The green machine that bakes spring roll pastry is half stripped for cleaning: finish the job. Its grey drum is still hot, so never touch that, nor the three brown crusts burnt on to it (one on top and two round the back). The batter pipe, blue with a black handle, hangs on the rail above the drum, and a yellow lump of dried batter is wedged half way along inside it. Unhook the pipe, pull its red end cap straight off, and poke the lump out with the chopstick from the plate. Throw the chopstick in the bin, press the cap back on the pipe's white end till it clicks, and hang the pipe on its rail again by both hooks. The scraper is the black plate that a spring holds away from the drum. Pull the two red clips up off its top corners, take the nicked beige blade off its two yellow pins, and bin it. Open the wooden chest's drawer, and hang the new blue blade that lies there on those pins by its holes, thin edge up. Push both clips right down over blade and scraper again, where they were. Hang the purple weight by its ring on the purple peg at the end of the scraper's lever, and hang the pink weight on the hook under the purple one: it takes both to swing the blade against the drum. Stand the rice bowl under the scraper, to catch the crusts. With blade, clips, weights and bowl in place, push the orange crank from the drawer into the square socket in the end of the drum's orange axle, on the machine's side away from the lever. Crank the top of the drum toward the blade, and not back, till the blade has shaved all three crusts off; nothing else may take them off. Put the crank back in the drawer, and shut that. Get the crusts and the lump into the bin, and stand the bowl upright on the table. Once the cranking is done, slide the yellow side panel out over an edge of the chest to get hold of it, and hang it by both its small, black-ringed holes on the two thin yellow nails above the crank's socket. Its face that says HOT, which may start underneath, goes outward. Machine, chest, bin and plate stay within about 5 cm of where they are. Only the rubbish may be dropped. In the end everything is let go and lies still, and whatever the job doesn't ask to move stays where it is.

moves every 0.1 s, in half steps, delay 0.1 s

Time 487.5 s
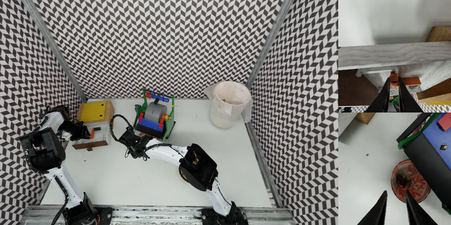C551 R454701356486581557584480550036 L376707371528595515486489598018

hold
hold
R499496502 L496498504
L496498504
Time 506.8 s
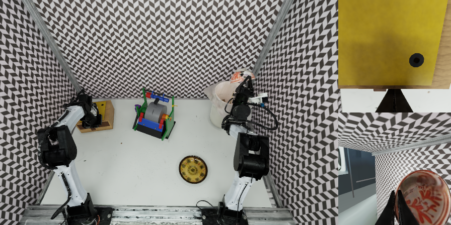C551 R587622401534444575504581558006 L385705389497597525599499514000

L497502514
L497502514
L497502514
L497502514
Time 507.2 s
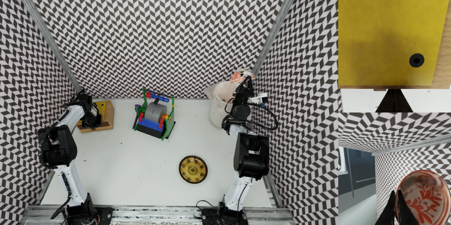C551 R587622401534444576504581558006 L385705389497597524599499514000

L499502515
L497502514
L497502514
L497502514
L497502519
L496502521
L496502521
L496502521506500501500
L498502521508500502500
L498502521508500502500
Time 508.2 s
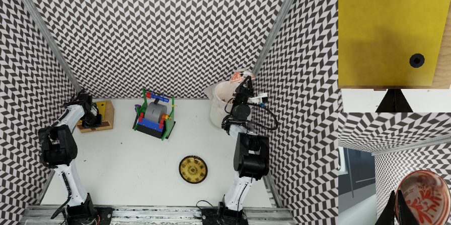C551 R587622401534444576504581558006 L385705389497597523599499514000

L498504521508500502500
L496502521508500502500
L496502521508500502500
L498502521508500502500
L496502525508500502500
L495502527508500502500
L495502527508500502500
L497502528511500501500
L497502528511500501500
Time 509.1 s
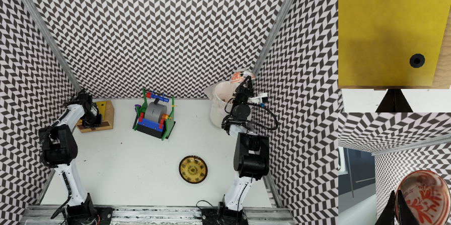C551 R587622401534444576504581558006 L385705389497598522599499514000

L497504528511500501500
L497502528511500501500
L497502528511500501500
L497504528511500501500
L497502528511500501500
R493498501486496493494 L498494508511500501500
R486496502470492485494 L501488489511500501500
R479492501459490479494 L487464482517500502500
R477480497457488474494 L470434476521500502500
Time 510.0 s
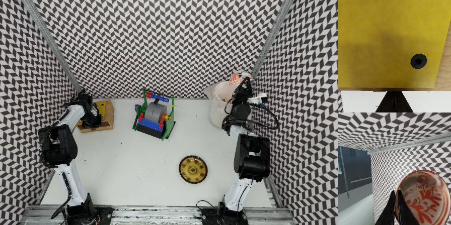C551 R585624402531451581504586551006 L385706389497597523599499514000

R483484498468490479494 L471424474517502502500
R488502501466492478494 L457414478517500502500
R488514505463492479494 L454424481515502501500
R488514505463492479494 L454434484512504499500
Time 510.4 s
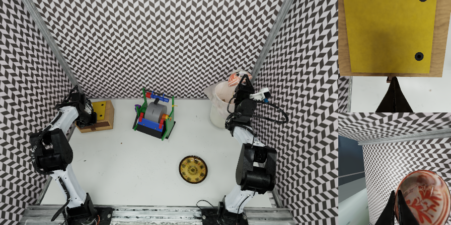C551 R581622401521464591510593535006 L378697389494594535599501515000

R485500495466492478494 L448438505516504499500
R484488487468490475494 L447440525519504498500
R483482485472490475494 L454452533519506498500
R481476484475490474494 L456480543513506497500
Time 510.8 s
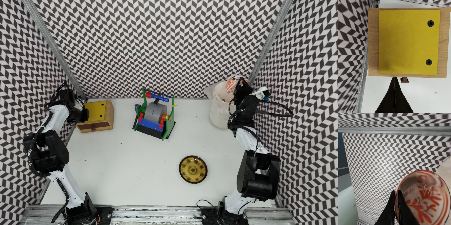C551 R578626400514479597515597519006 L368689393491590543599502516000

R479476483476488472494 L460510549507506495500
R480478481476488472494 L462524548503506495500
R479478479476488472494 L461524547505506494500
R480478477476488472494 L459512551509506496500
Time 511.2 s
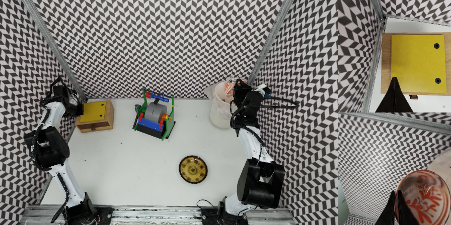C551 R574626398506493600524597506006 L360689404491586549599502515000

R480476477478488473494 L459506551509504496500
R477478470472486470494 L476502530506504496500
R473480464467484468494 L495504506501504494500
R471484447464484464494 L511504487497504492500
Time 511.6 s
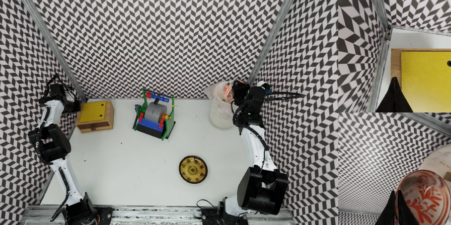C551 R570626395498507600534594494006 L353690413490583555599503515000

R468488435461484462494 L511504487497504492500
R474504418461490462494 L509504487496504494500
R481514408462494463494 L509504487495504493500
R486520417467496468494 L507504486495502493500
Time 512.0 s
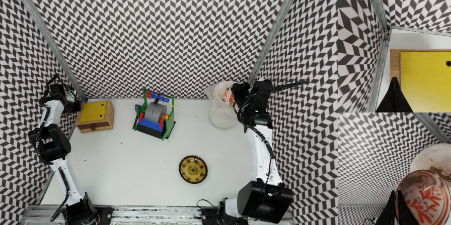C551 R567625386494526596548585479006 L353690413491583555599502513000

R492540431465498467494 L505504485496502496500
R499556444464502464494 L504502488
R504548462473502469494 L502500492
R505558467473504469494 L504498493
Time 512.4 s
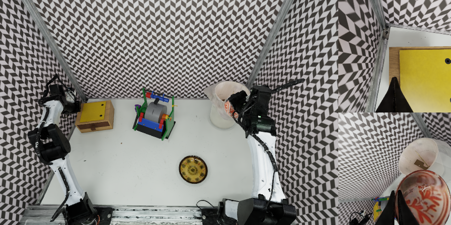C551 R564632375497543590559574467006 L354691412494584554599500512000

R509570469470504467494 L502496496
R510566476472504470494 L502494496
R512572477471504468494 L501492498
R515576474471504465494 L500492500
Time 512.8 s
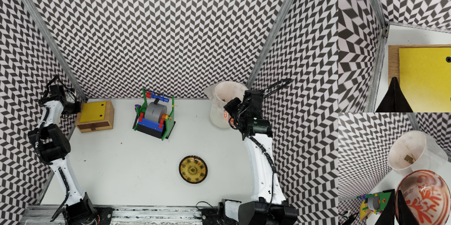C551 R563641371502556583567561458006 L354692411494585553599499512000

R513566478475504470494 L499488502
R513568475471504468494 L499488502
R515568474471506465494 L499488502
R513560478475506470494 L499488502
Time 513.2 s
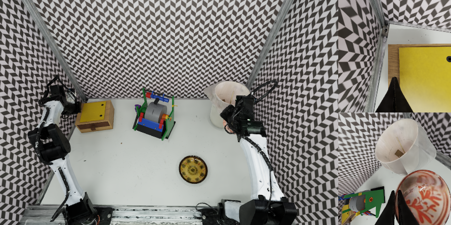C551 R562653368510566575574545450006 L354692411494585553599499512000

R517572475470506467494 L499490502
R520580474466506465494 L499496502
R520570479471506468494
R519582480467506468494
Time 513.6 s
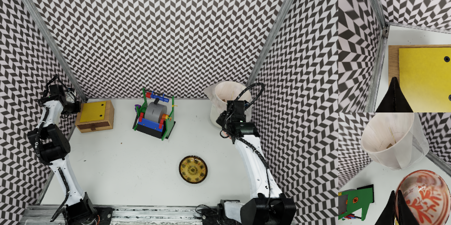C551 R561662364518573566579529446006 L354691411494584553599499512000

R520590483466506465494
R519582485467506468494
R521586495469506469494
R525584504471506468494
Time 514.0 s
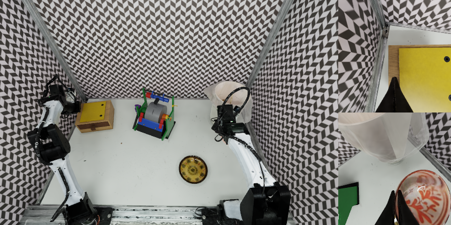C551 R561675362527579555581512443006 L354691411494584553599499512000

R524592510471506468494
R521568508478504473494
R521564515481504475494
R524562523484504474494
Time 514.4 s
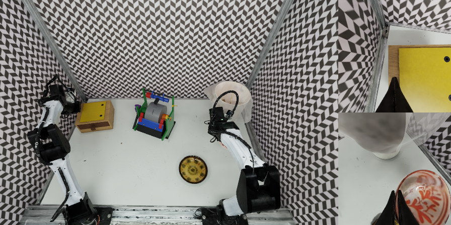C551 R562687363535583544581497442006 L354691411494584553599499512000

R525574530482504473494
R521566524483504476494
R520540514487502480494
R520516510496502482494
